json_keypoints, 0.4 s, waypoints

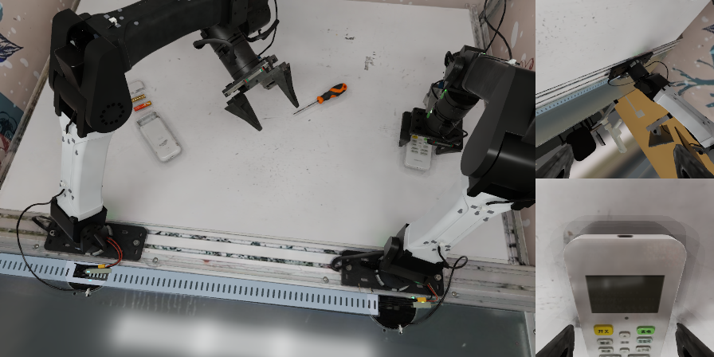R 291 -372 15, -4 1 -100, -14 -99 0, 80. L 237 -41 176, -57 -63 -53, 32 -76 56, 81. Camera -114 -67 719, 38 4 -93, 11 -99 0
{"right": {"points": [295.4, -373.1, 135.2, 297.8, -322.7, 15.4, 283.5, -421.6, 15.2]}, "left": {"points": [305.4, 34.0, 238.5, 252.9, -80.0, 203.9, 220.3, -2.9, 147.2]}}

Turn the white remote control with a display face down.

{"right": {"points": [295.1, -372.4, 135.1, 298.5, -332.2, 15.3, 287.0, -410.9, 15.0]}, "left": {"points": [306.0, 33.9, 244.3, 253.9, -82.4, 216.3, 218.4, -7.0, 156.6]}}
